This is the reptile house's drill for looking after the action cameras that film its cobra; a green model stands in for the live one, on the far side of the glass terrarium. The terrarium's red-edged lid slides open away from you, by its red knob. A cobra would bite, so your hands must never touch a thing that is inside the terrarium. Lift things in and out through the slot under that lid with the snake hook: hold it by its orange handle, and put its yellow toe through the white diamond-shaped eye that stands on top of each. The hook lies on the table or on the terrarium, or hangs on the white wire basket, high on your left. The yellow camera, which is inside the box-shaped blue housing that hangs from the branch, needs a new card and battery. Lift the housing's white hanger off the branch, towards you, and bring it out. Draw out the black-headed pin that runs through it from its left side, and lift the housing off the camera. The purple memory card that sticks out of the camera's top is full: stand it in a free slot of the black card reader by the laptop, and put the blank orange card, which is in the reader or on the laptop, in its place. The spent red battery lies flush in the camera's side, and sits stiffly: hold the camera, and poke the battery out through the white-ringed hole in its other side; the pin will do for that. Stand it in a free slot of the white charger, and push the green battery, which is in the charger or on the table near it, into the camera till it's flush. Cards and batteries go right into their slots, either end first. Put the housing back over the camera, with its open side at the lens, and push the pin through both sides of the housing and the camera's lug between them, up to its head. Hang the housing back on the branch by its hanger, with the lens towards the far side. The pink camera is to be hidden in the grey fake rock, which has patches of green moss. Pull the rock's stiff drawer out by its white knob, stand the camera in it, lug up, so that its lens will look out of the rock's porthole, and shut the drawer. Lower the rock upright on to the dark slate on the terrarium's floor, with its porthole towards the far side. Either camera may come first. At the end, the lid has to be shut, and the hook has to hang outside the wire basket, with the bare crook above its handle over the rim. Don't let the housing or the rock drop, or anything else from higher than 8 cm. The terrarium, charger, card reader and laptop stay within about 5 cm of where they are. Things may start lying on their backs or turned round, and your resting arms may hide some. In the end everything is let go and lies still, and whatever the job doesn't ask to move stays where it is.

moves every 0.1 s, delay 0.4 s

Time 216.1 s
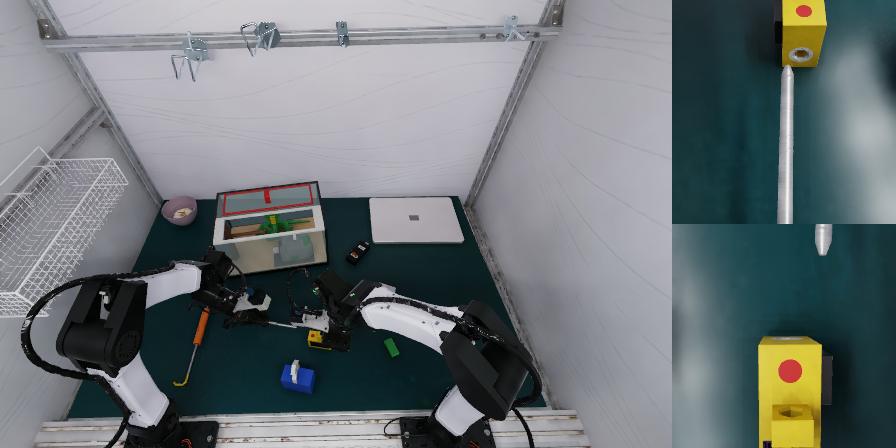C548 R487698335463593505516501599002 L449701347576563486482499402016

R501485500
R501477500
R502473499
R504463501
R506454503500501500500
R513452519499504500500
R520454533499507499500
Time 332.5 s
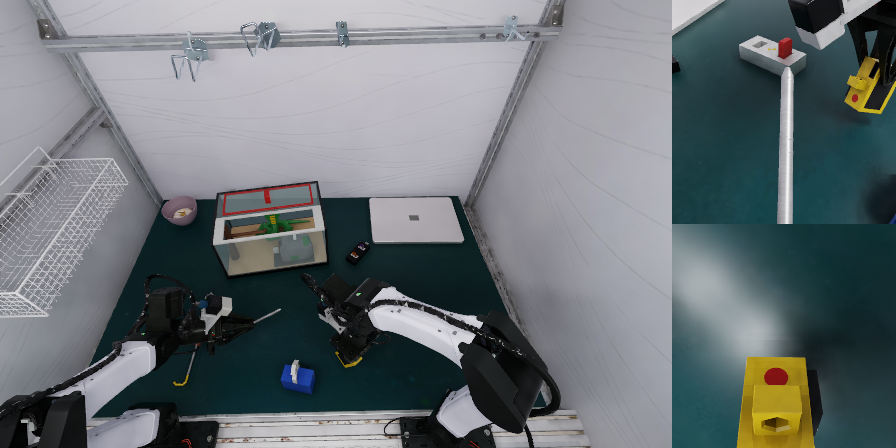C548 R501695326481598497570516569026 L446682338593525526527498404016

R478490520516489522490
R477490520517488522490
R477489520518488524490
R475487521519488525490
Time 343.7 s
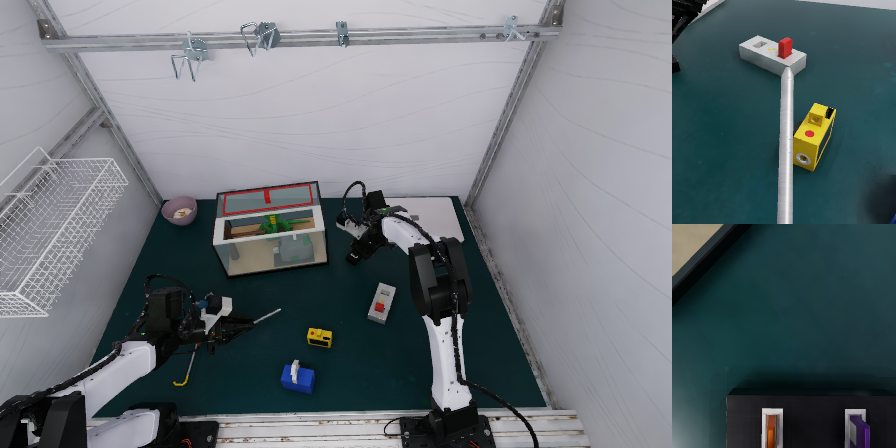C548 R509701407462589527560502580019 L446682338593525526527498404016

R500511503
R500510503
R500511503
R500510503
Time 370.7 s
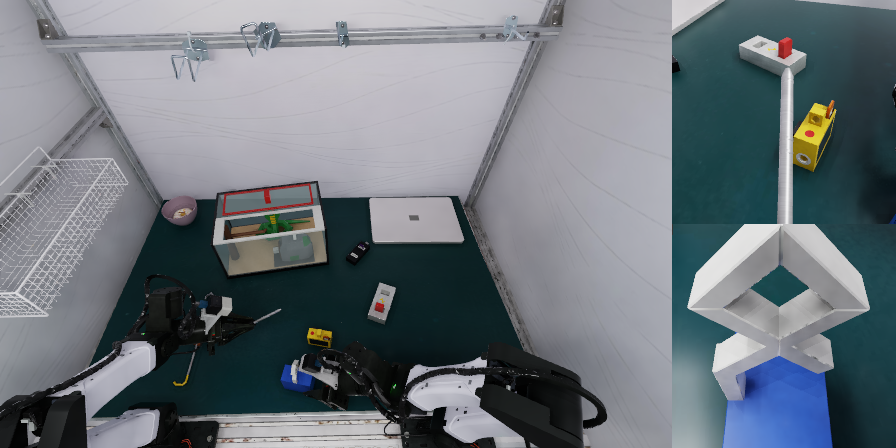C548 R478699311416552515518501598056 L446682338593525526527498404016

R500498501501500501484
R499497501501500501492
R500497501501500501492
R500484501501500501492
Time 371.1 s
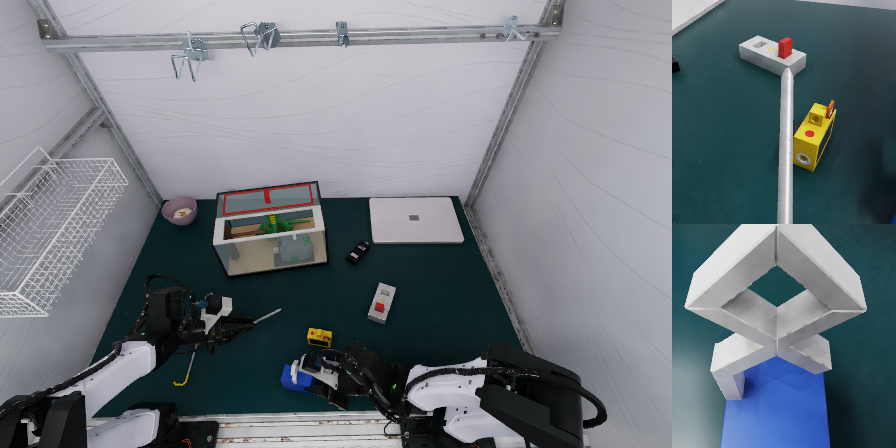C548 R478699311416552515518501598037 L446682338593525526527498404016

R500470501
R500456503
R501451505
R510469514499500497490
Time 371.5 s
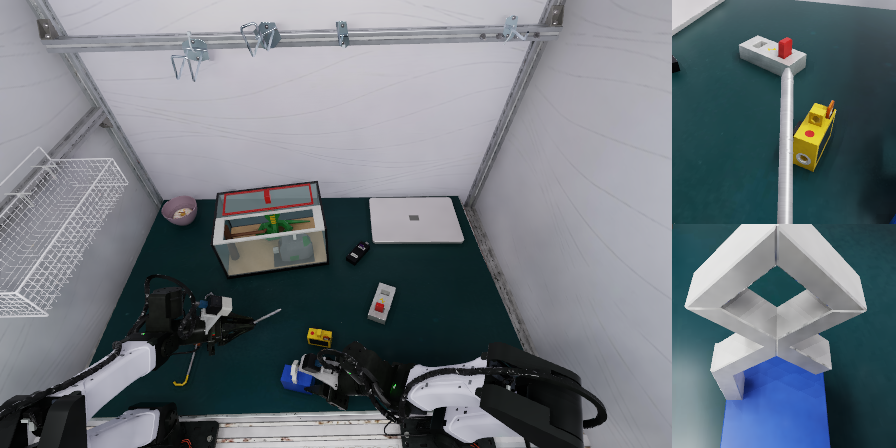C548 R478699311416552515518501598036 L446682338593525526527498404016

R518487522497499494490
R523499529497499493490
R521498527498496494490
R517492525500493497490
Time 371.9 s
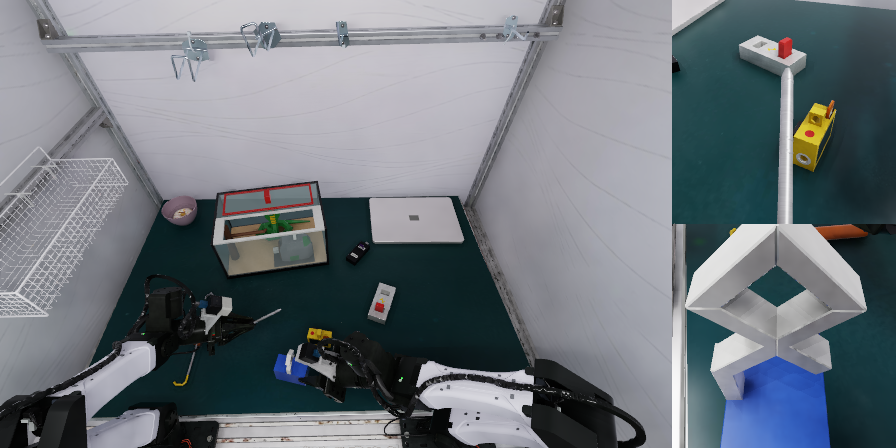C548 R476683313413546517519499598036 L446682338593525526527498404016

R514489524500492498490
R509492513501492499490
R507493509501492500490
R507495508500492500490
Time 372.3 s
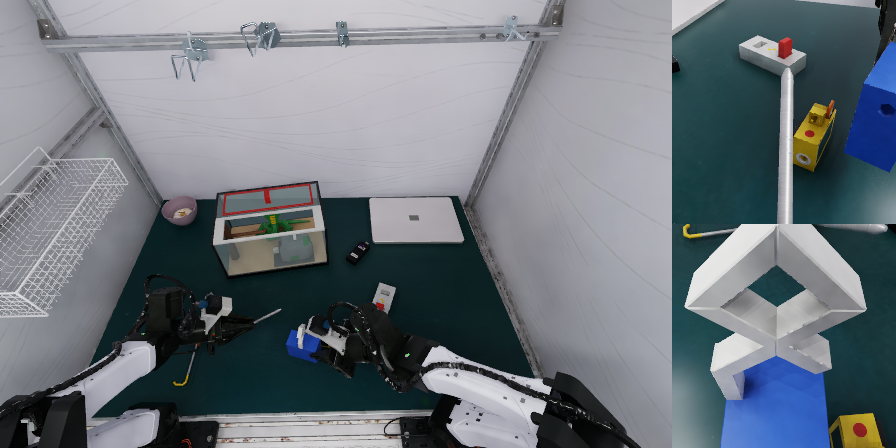C548 R482681323416550521525501597036 L446682338593525526527498404016

R507494512500493500490
R507492513501495501490
R504493506501494501490
R502499500500494501490
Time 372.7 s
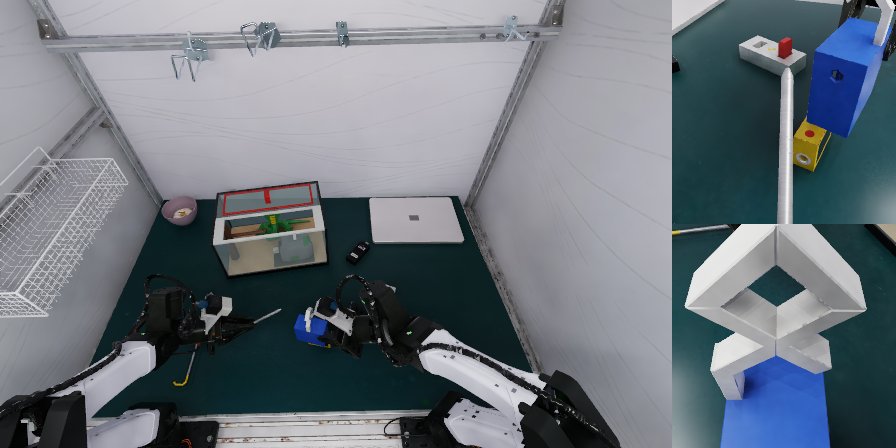C548 R486678332417552520523500597036 L446682338593525526527498404016

R500503498500495501490
R500506497500496501490
R500506498500497501490
R501508498501497501490
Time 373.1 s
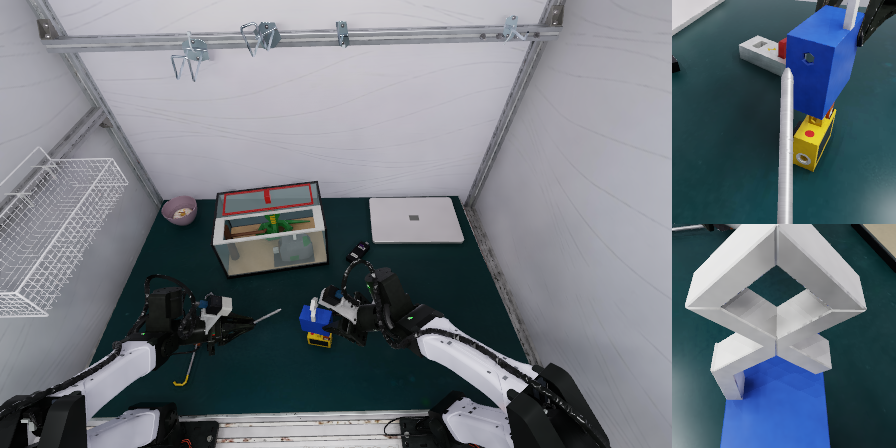C548 R489677338417552518522500598036 L446682338593525526527498404016

R501510498500497501490
R501509497500497501490
R501506497500497502490
R501503497501497502490
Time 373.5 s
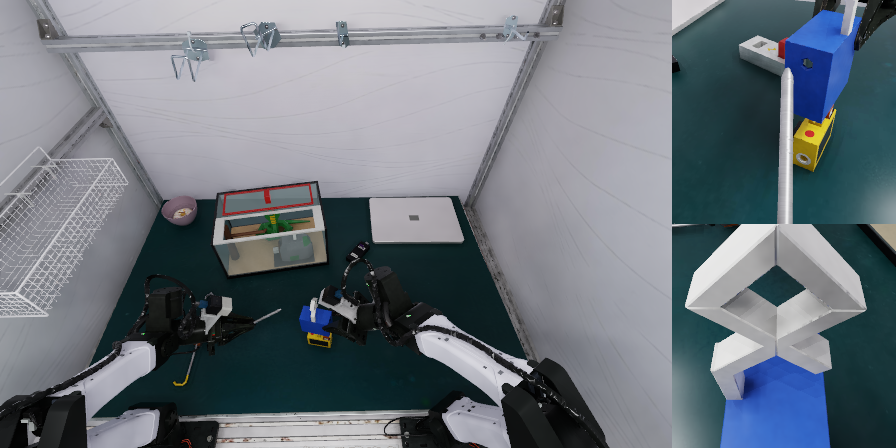C548 R488678338417553517521501598036 L446682338593525526527498404016

R501502496501497502490
R501502496500497501490
R501503495500497501490
R501503495500497501490
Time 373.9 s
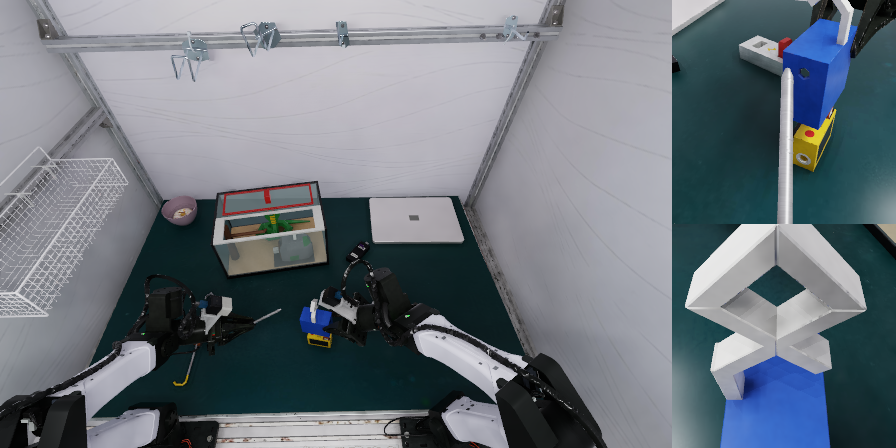C548 R488680339417553517520501598036 L446682338593525526527498404016

R501503495
R501503495
R501503495
R501503496
R501501498
hold
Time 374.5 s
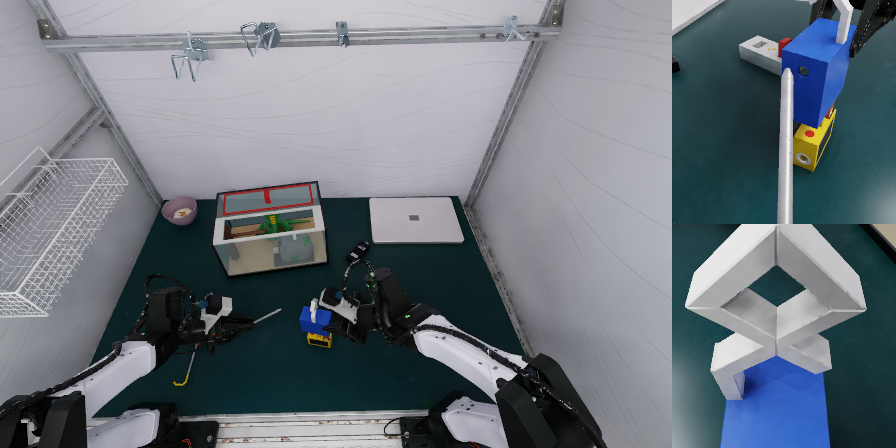C548 R488680339416552517520500598036 L446682338593525526527498404016

hold
hold
hold
R501504500
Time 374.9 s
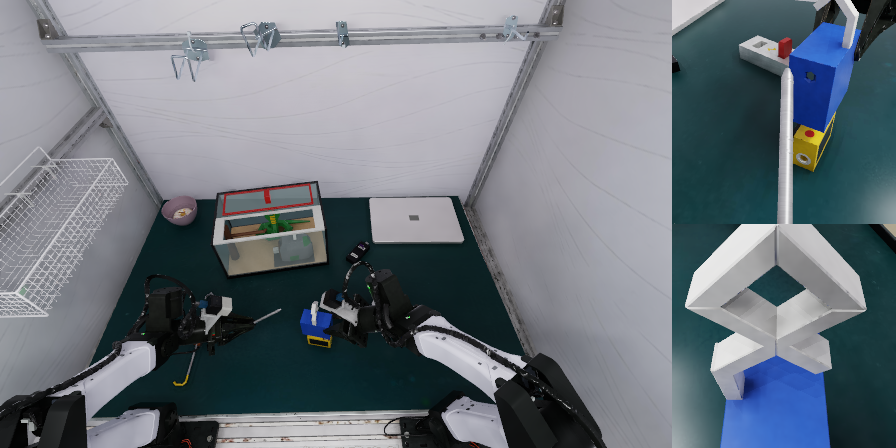C548 R489681338416552515518501598036 L446682338593525526527498404016

R501508500
R501510500
R500510501
R500509502
R500509502
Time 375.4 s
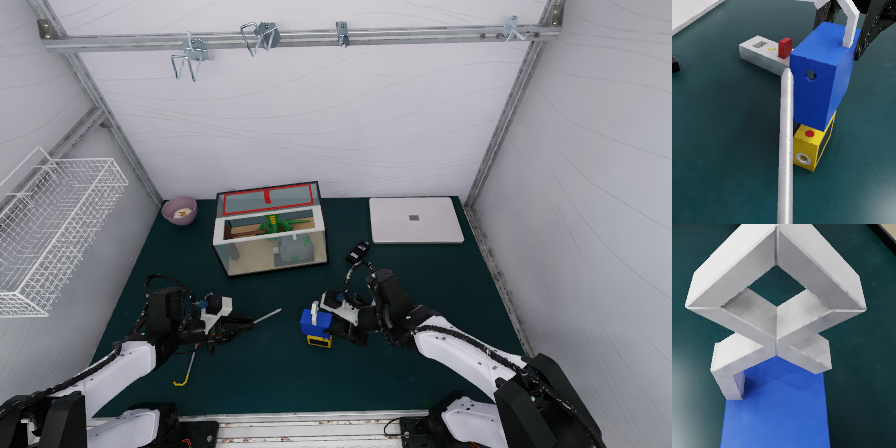C548 R489681338416552515518500598036 L446682338593525526527498404016

R500508501
R500504501
hold
hold
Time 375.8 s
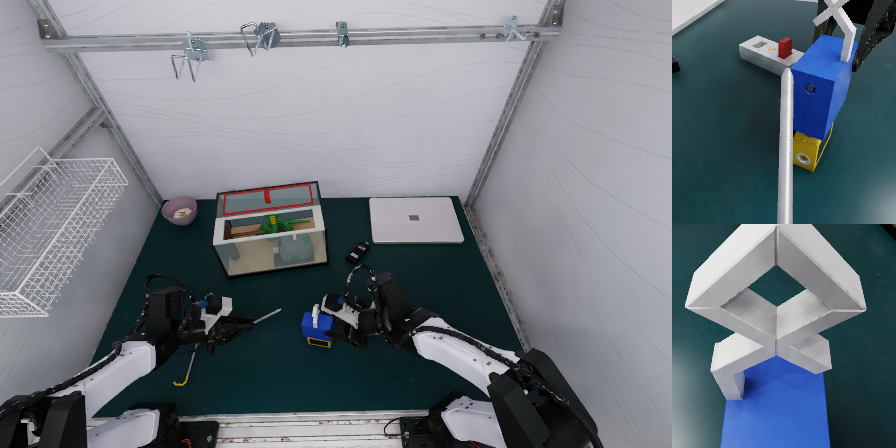C548 R489685338416552515518501598036 L446682338593525526527498404016

hold
hold
hold
R500505500
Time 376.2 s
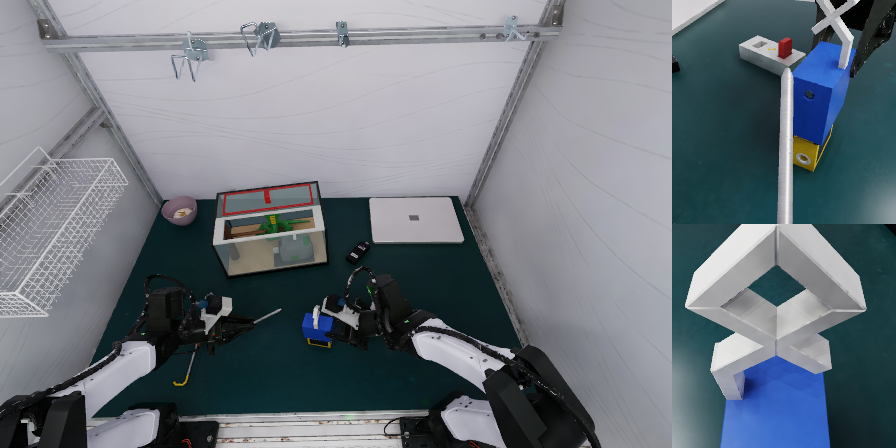C548 R489686338416552515518501598036 L446682338593525526527498404016

R500509500
R501513500
R501513500
R500513501
R499513501
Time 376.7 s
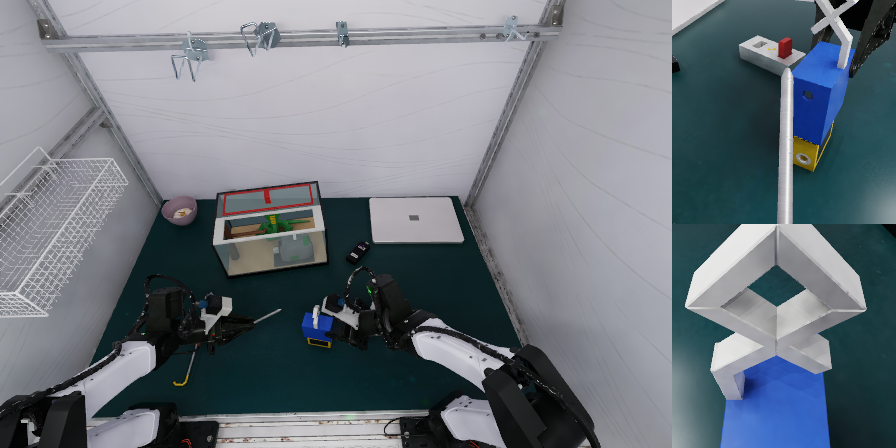C548 R489686338416551515518500598036 L446682338593525526527498404016

R499516501 L500506504500502504490
R499516502 L500512507500504508490
R499517502 L499515510500505512490
R499516502 L499517509501506514490
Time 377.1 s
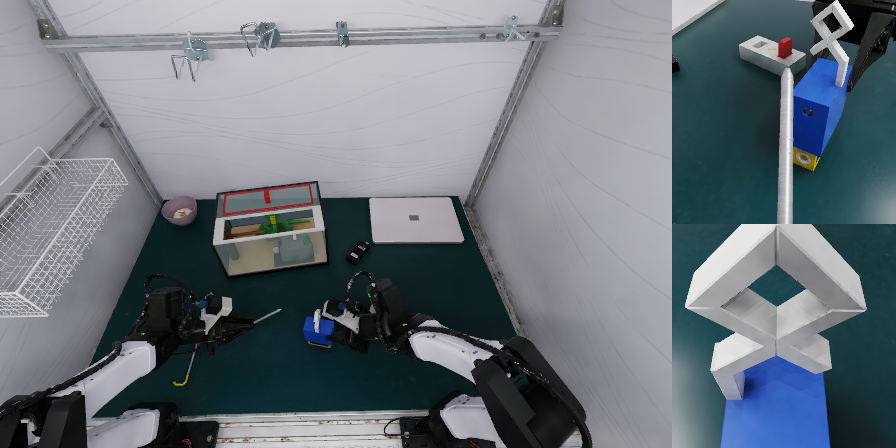C548 R490691337416552514518502598036 L446682338593525526527498404016

R498509502 L499520507501509516490
R499503502 L499524507500511517490
R500503501 L498526507499515518490
R501503500 L497527505499517519490
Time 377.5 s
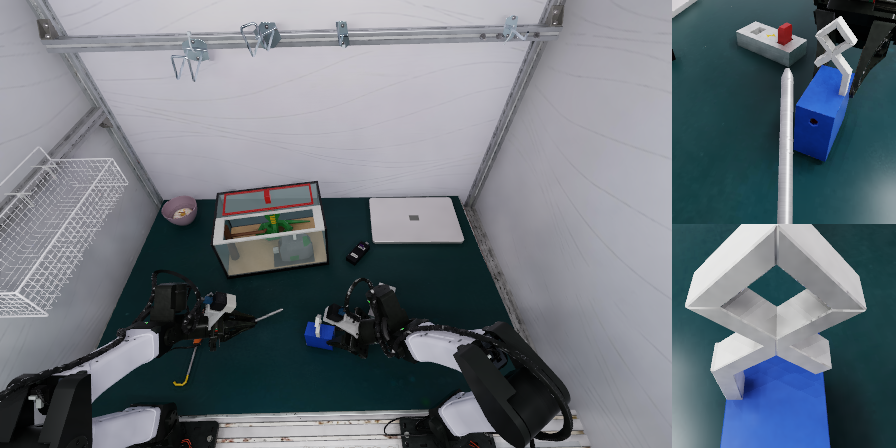C548 R490698337416553514518502598036 L446685340593531522524499403016

R501503500 L497527502498520518490
R501503500 L497526499497521516490
R501503500 L498524496496521514490
R501503500 L499521493495520512490
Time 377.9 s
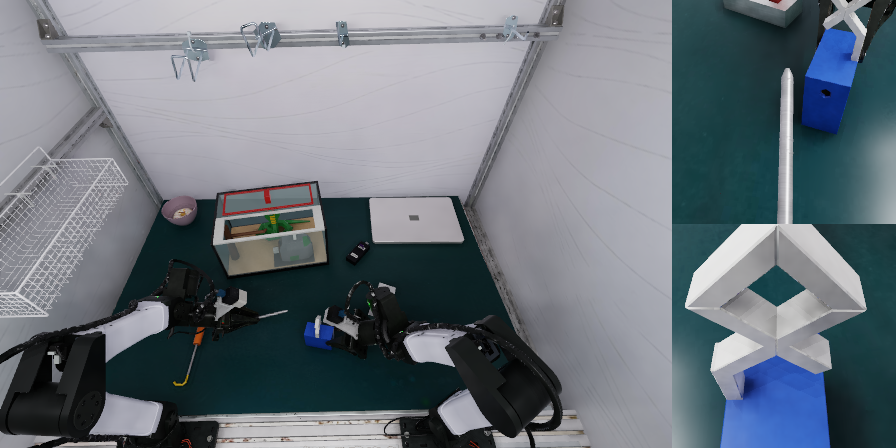C548 R489699338415551514517500599036 L446690345589544512513503401016

R501503500 L504515488496515508490
R501503500 L507510486496510506490
R501503500 L509506485496506504490
R501503500 L506504489495503503490
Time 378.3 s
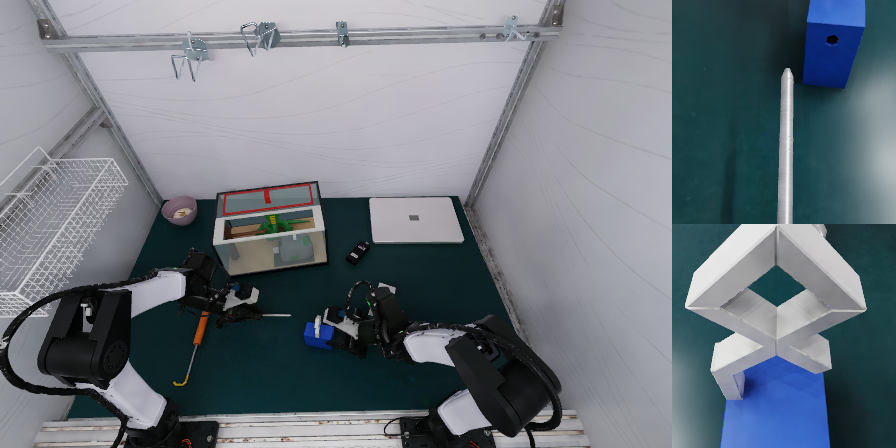C548 R489699338415551515517500599036 L446697350583555499496504400016

R501503500 L505504492495501502490
R501503500 L505504493496500502490
R501503499 L507504493496500502490
R502503499 L508504493496499502490
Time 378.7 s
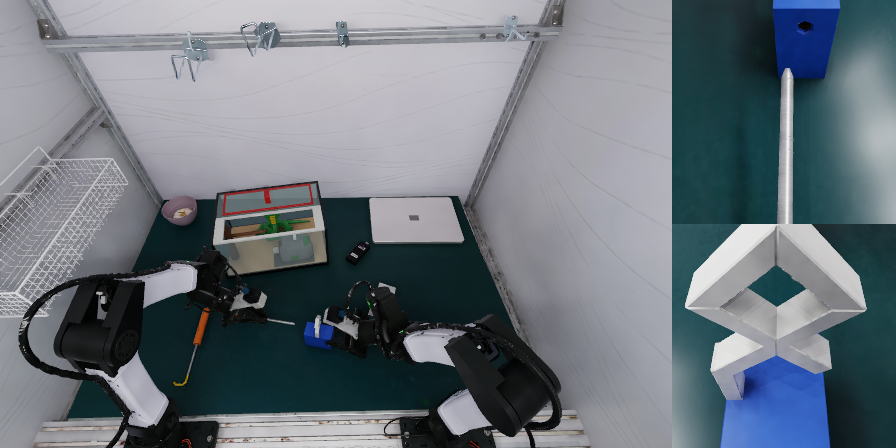C548 R489699338415551515517500599036 L448700348579560488482504402016

R502503499 L506504493496499502490
R502503499 L503504493496499502490
R502503499 L501503494496499501490
R502503499 L499503494496499501490
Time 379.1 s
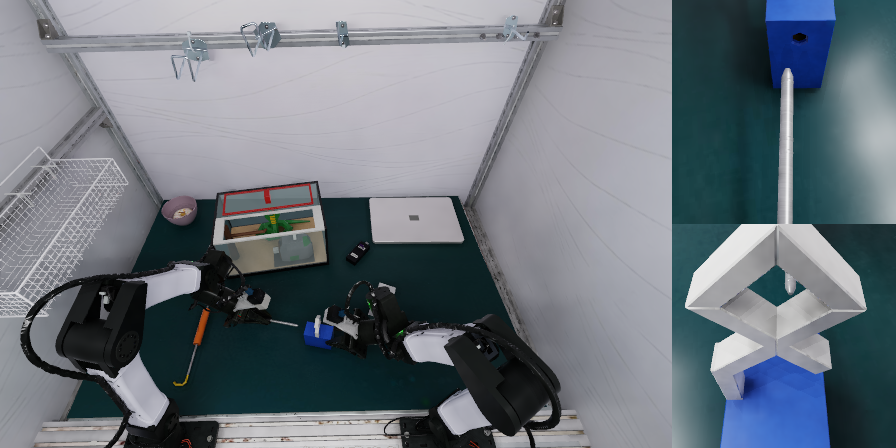C548 R489699338415550515517500599036 L450700348578561487481504402016

R502503499 L499502493496499501490
R502502499 L499503493496500501490
R501503499 L499502493496500501490
R502503499 L499502493497500501490
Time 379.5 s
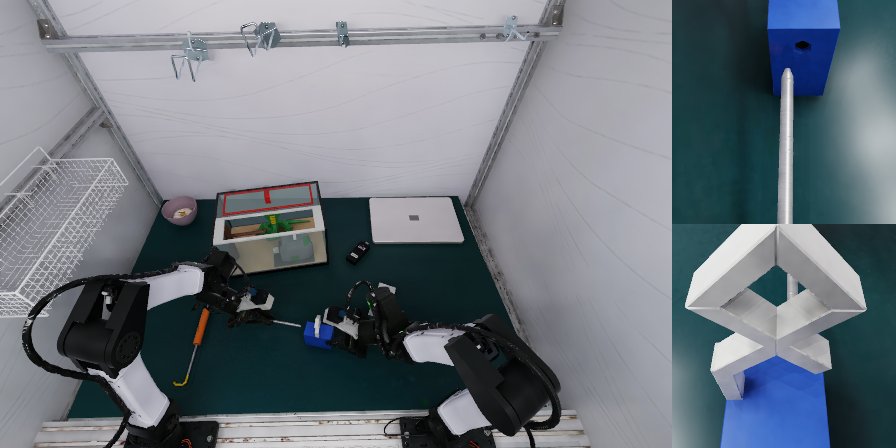C548 R489699338415550515517500599036 L452700348578561487481503402016

R502502499 L499502493497500501490
R502503500 L499502493497500501490
R502502499 L499502493496500501490
R502502499 L499502493496500501490
R502502499 L499502493497500501490
R502503499 L499502493496500501490
R502503499 L499502493497500501490
R502503499 L499501494497500501490
R501502499 L499502494497500501490
R501503499 L499501494497500501490
R502502499 L499501494497500501490
R502502500 L499501494497500501490
R502502500 L499501494497500501490
R501502499 L499501494497500501490
R501502499 L499501494497500501490
R502502499 L499501495
R502503500 L500500497
R502503500
R501502499
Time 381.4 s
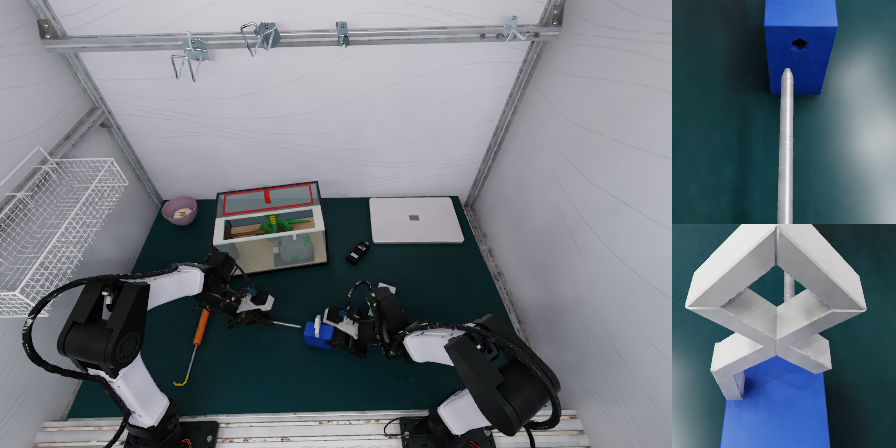C548 R489699338415550515517500599036 L452701347578561486482502402016

R502502499
R502502499
R502501500 L503500500
R501500499 L506500499
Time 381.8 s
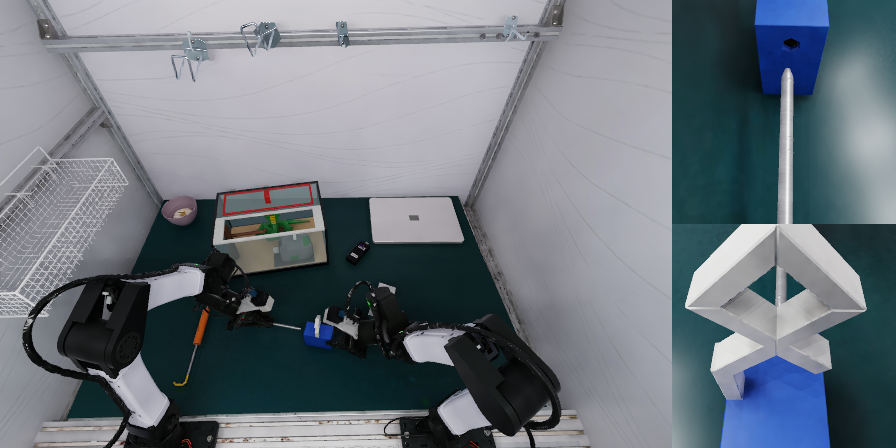C548 R489699338415550515517500599036 L452701346578561485482500402016

L509499499
L509499500
L506498503
R502500500 L506498504503499499490
L508498504503499498490
L507498504503500498490
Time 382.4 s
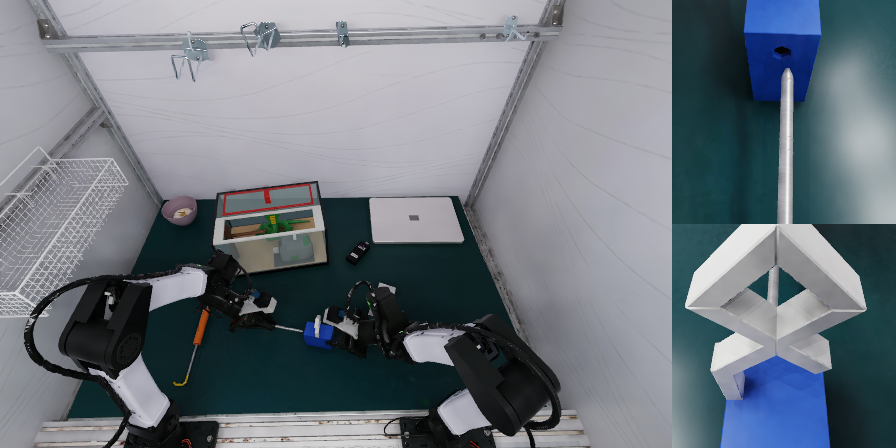C548 R489699338415550515517500599036 L454702344577561483481497402016

L508497504503500498490
L510497504503500498490
L510497503503501498490
L509497503503501498490
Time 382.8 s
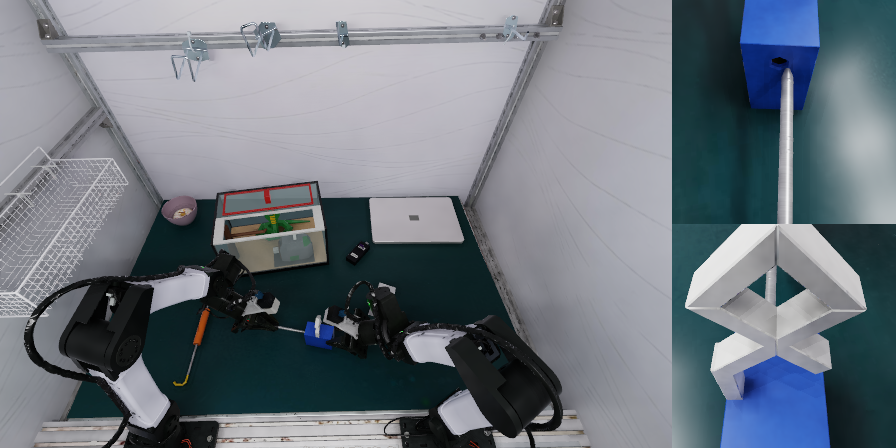C548 R489699338415551515518500598036 L455702344577561483482497402016

L509497503504501497490
L508497502504502497490
L508497502504502497490
L508497502504502497490
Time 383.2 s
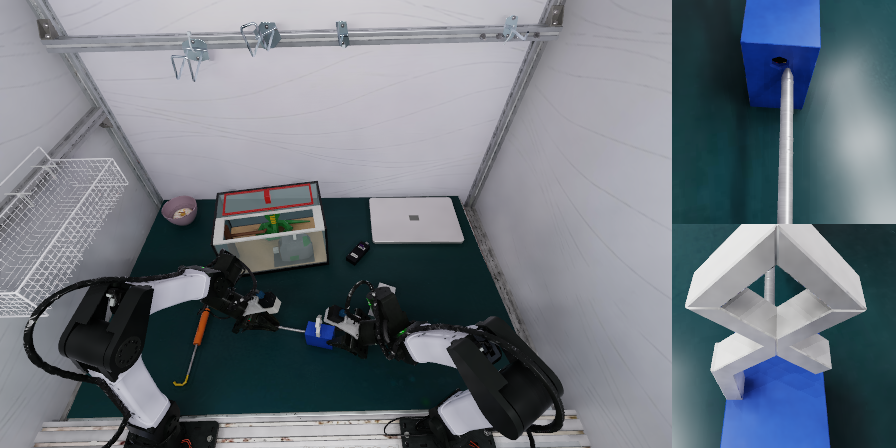C548 R490699338416552516518500598036 L456702344577562484483495402016

L508497503504502497490
L508496502503502497490
L508496502503502497490
L508496502503502497490
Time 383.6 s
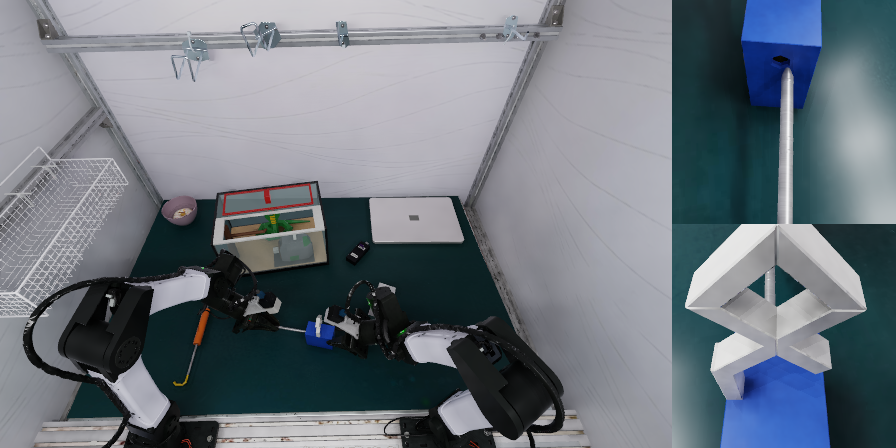C548 R490699338416552516519501598036 L456702344577562484483495402016

L508496502503502497490
L508496502503502497490
L508496502503502497490
L508496502503502497490
L499496505503502497490
L490497508503503497490
L491497508503503497490
L486497509501502497490
L482500508
L480501507
L485500504
L492500501
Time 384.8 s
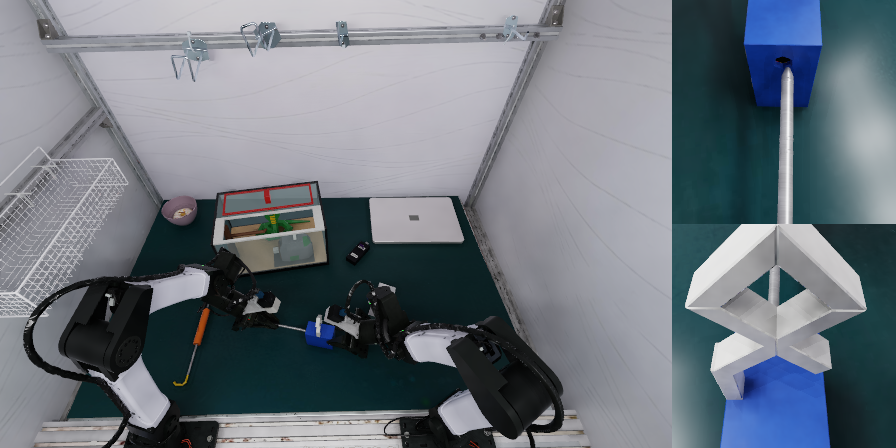C548 R490699338416552515518501598036 L456701345577562484480500402016

L496499500
L500500501
L503499501
L505499501
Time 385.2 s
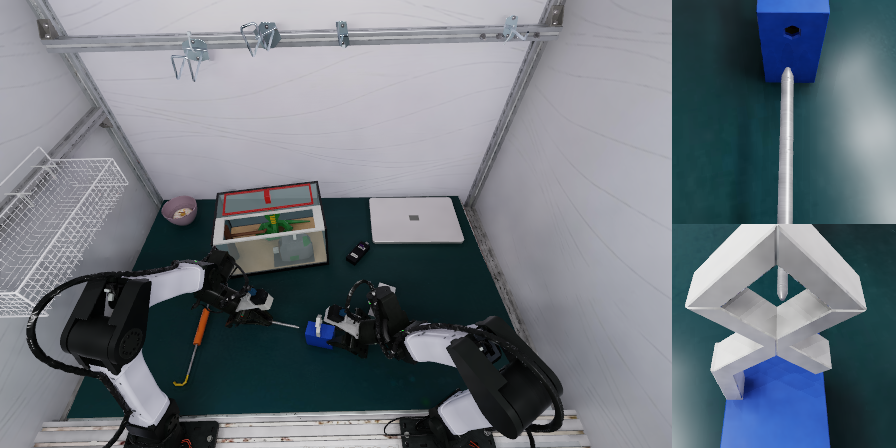C548 R490699338416552515518501598036 L451701348577562485480501402016

L506499502
L507499502
L508499502
L505499502
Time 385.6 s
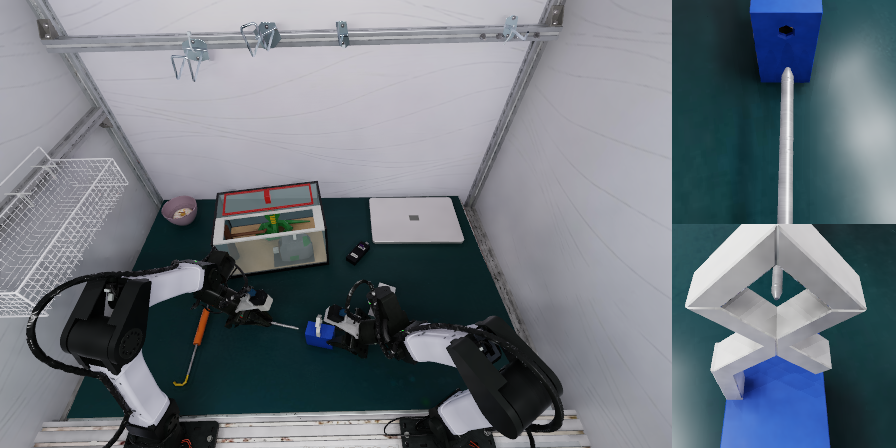C548 R490699338416552515518501598036 L451701347577562484479500402016

L502499502
L499499502
L498499501
hold
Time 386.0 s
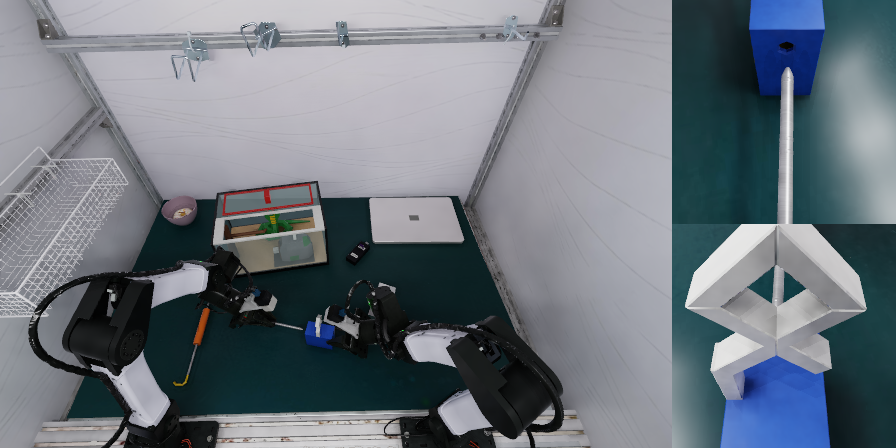C548 R490699338416552515518501598036 L453701347577562483478500402016

hold
hold
hold
L498501501
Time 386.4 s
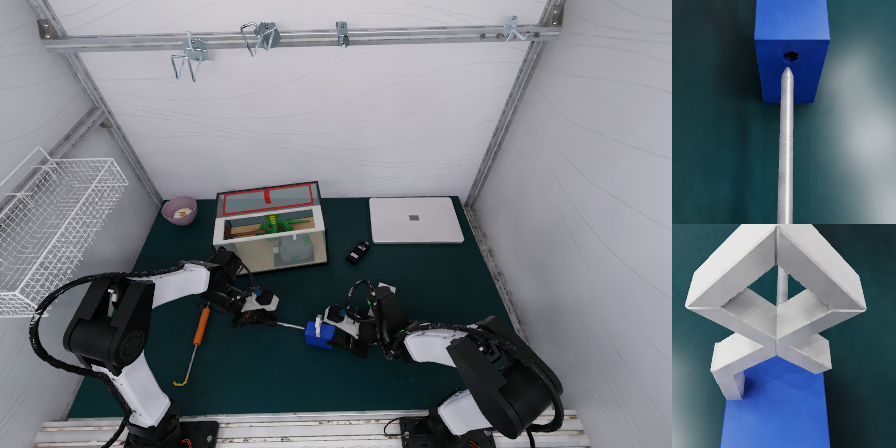C548 R490699338416552515518501598036 L455701347577561483479500402016

L498501501
hold
hold
hold
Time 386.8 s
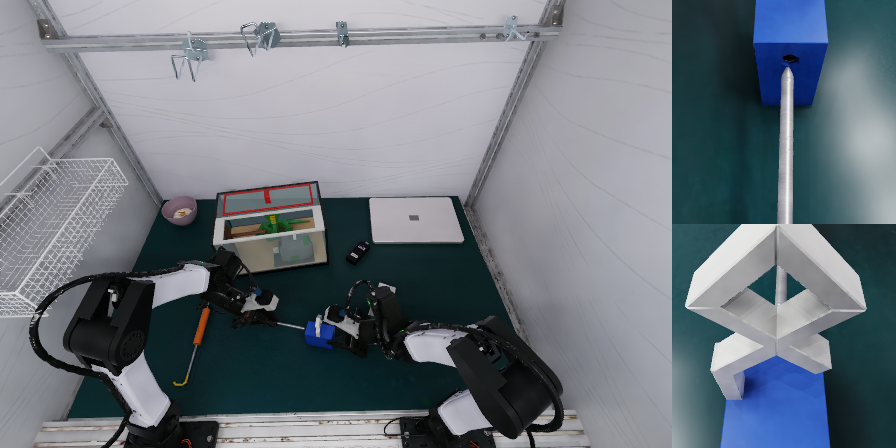C548 R490699338416552515518501598036 L455701347578561483479500402016

L502501499
L505501497
L508501497500499501490
L509500497
L511498497
L511496499503498500490
L508495501503498500490
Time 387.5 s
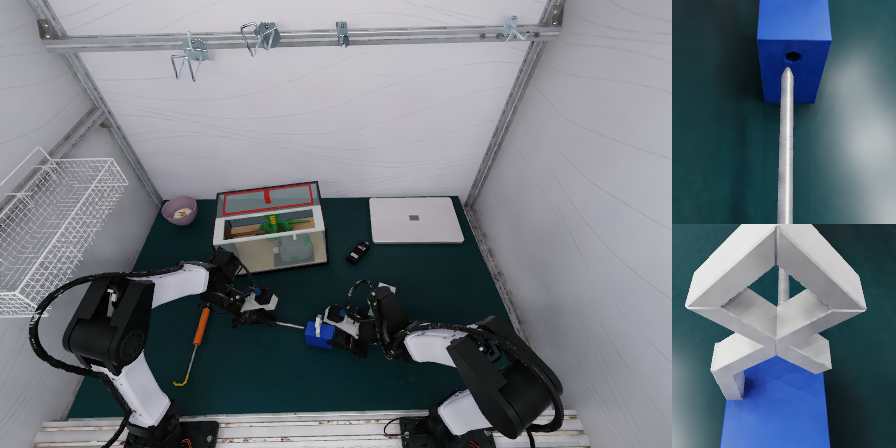C548 R490699338416552515518501598036 L455701347578560484480499402016

L507496501503499500490
L506497502
L503498502
L503498501503501501490
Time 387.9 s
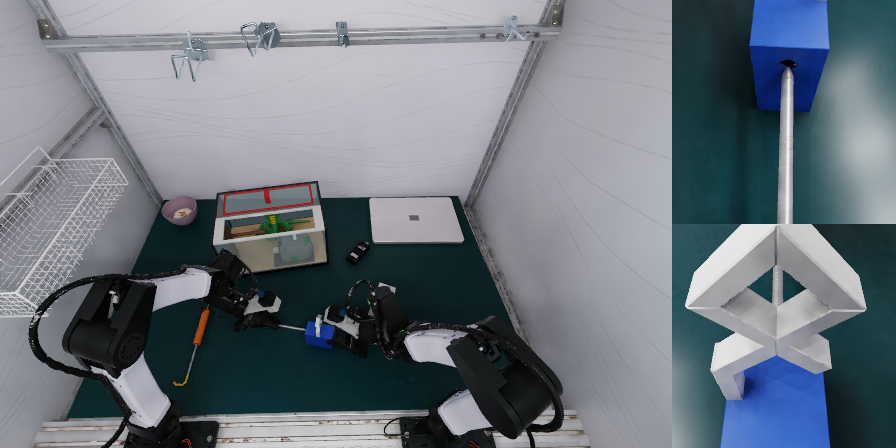C548 R490699338416552515518501598036 L457702345578560484482497402016

L503498501503501501490
L503498502503501501490
L503498501503501501490
L503498501503501501490
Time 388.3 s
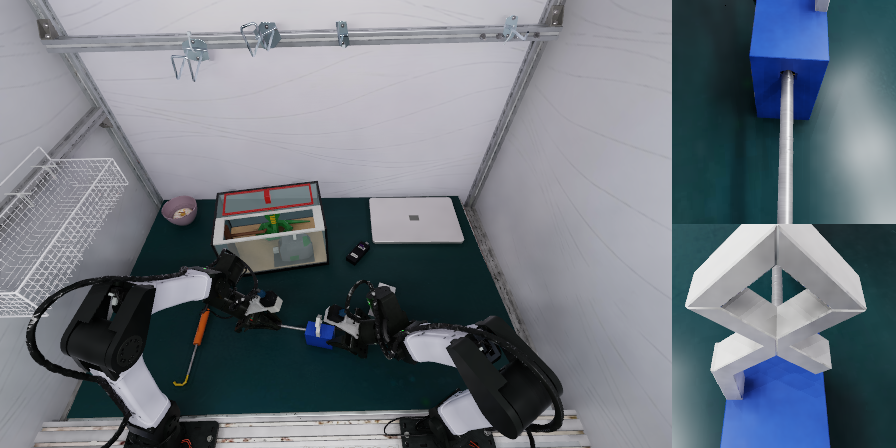C548 R490699338416552515518501598036 L457702345579560484483497402016

L503498501503501501490
L503498502503501501490
L502498501503501501490
L502498502503500501490
L500498502
L500498502
L500498502
L506498501
L512498499
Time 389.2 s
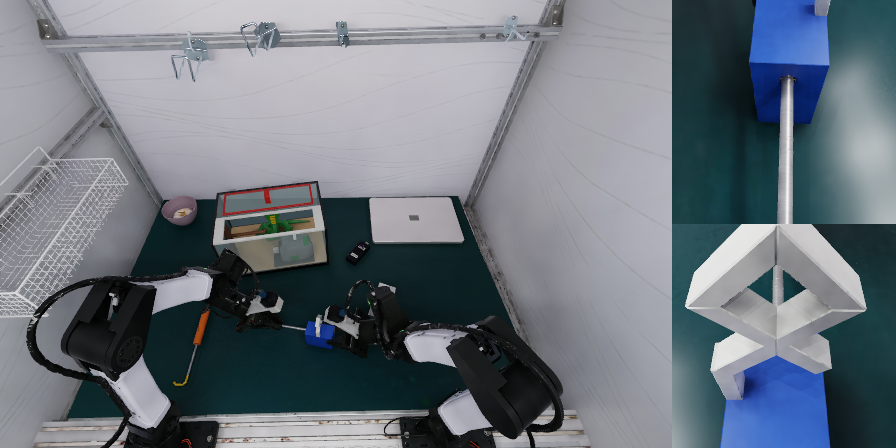C548 R490699338416552515518501598036 L458702345579560484482498402016

L516498498
L517498499
L517499500
L517499500
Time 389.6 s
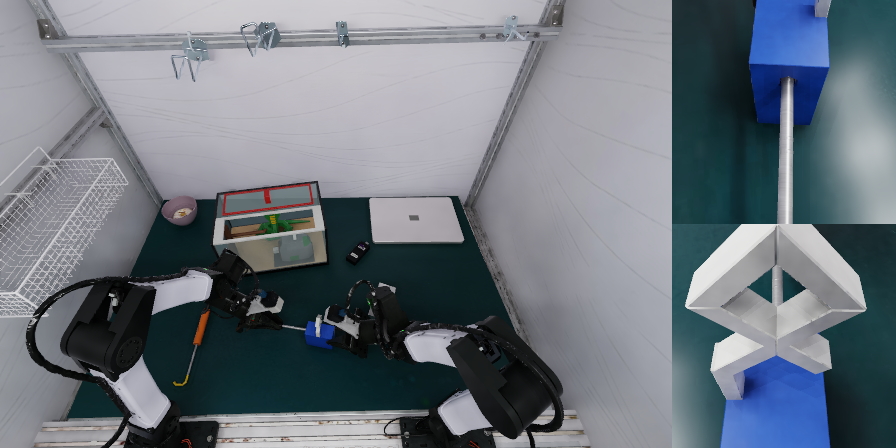C548 R490699338416552515518501598036 L459702345579559484482498402016

L517499500502499502490
L517500499502499502490
L511500500502499502490
L511500500502499502490
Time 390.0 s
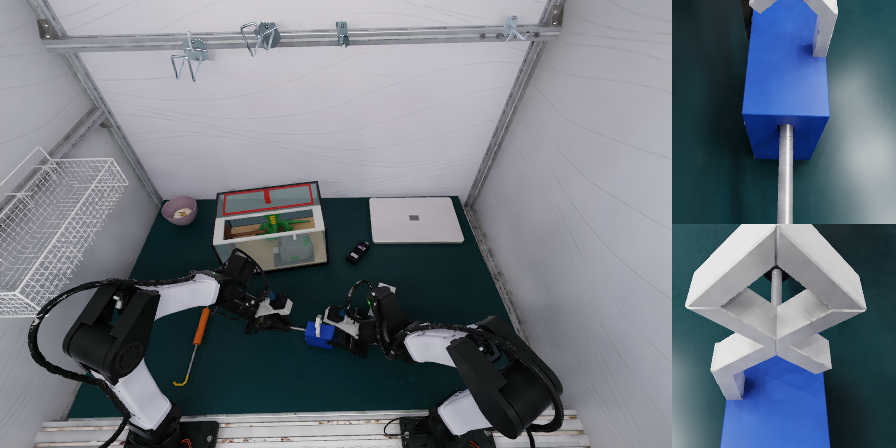C548 R490699338416552515518501598036 L465701343579559484481498402016

L510500500501498502490
L511500500
L508500500
L507501501
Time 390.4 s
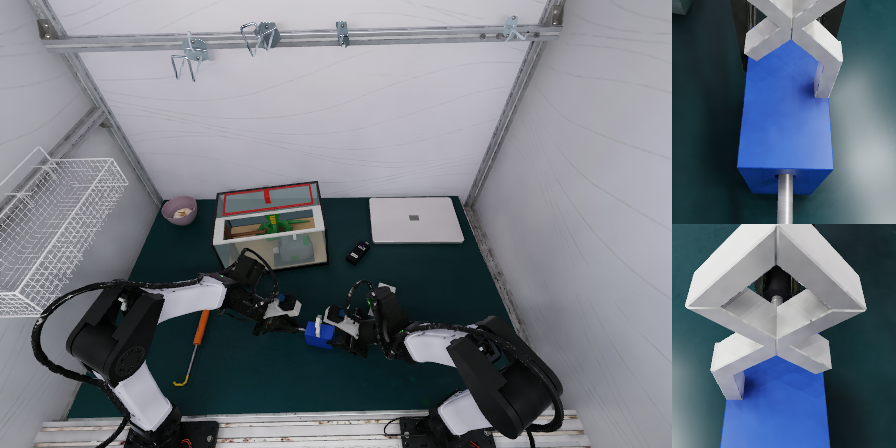C548 R490699338416551515518501598036 L470701342579559484481498402016

L507501500502499502490
L509501500502499502490
L510501500503500502490
L510501500503500501490
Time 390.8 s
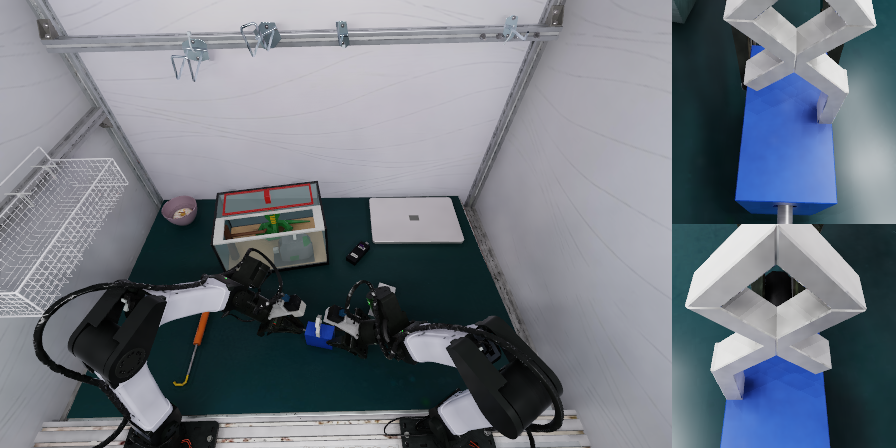C548 R490699338416551515518501598036 L472701342579559484482497402016

L509501500503500501490
L509501500
L509501501503501500490
L509501501503501500490
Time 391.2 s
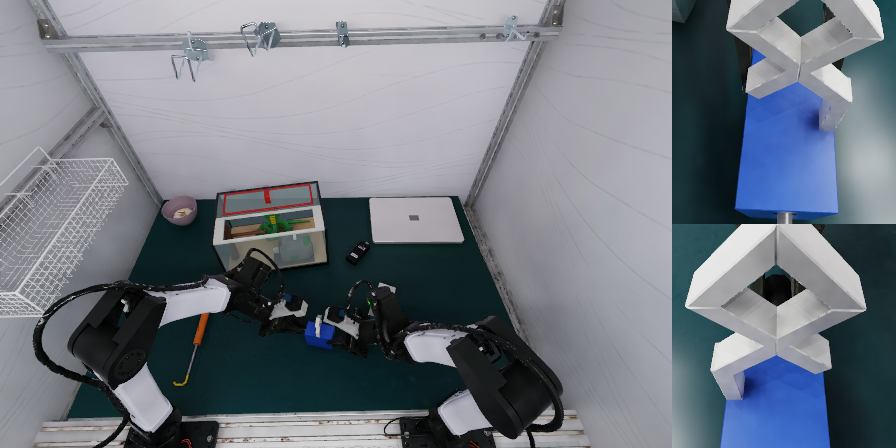C548 R490699338416552515518501598036 L473701342578560484483497402016

L508501500503501500490
L508501500503501500490
L508501501503501500490
L508501501503501500490
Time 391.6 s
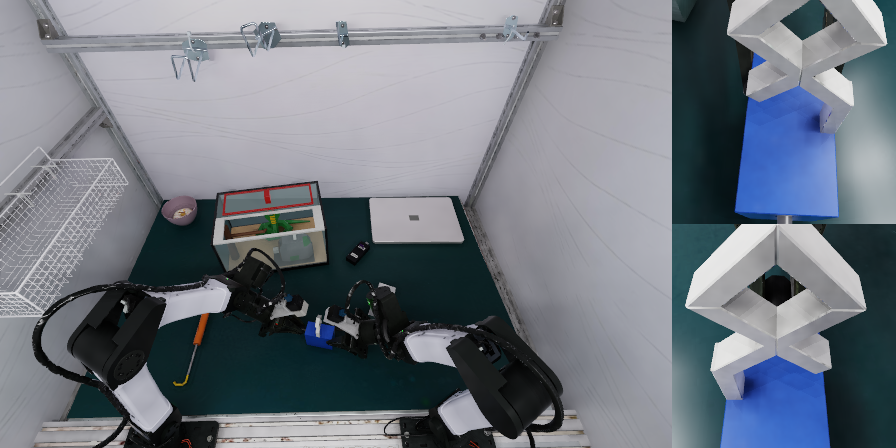C548 R490699338416551515518501598036 L473701342578560485483496401016

L508501500503501500490
L508501500503501500490
L508501501503501500490
L508501501503501500490
L510501500503501500490
L511501500503501500490
L511501500503501500490
L511501500503501500490
L511501500503501500490
L510501500503501500490
L510501500503501500490
L511501500503501500490
L510501500503501500490
L510501500503501500490
L510501500503501500490
L510501500503501500490
L510501500503501500490
L510501500503501500490
L510501500503501500490
L506501501503501500490
L503502502503501500490
L503502501503501500490
L500502502503501500490
L497502502503501500490
L496502503
L493502503
L492502502
L490502502
L493502501
L495502501
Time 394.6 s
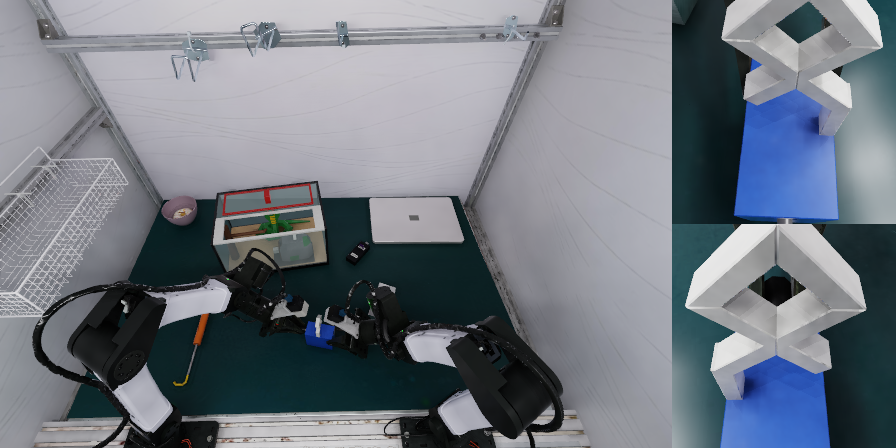C548 R490699338416551515518501598036 L473701342578560485483497402016

L497502501
L497502501
L497502500
L497502501
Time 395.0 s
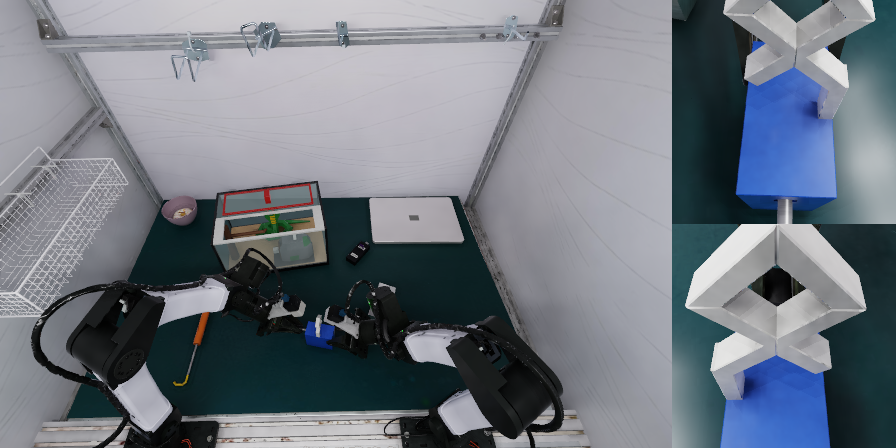C548 R490699338416551515518501598036 L472701342579560485482498402016

L497502501
L497502500
L497502500
L497502500
L497502501
L497502500
L497502500
L497502500
L497502500
L497502500
L497502500
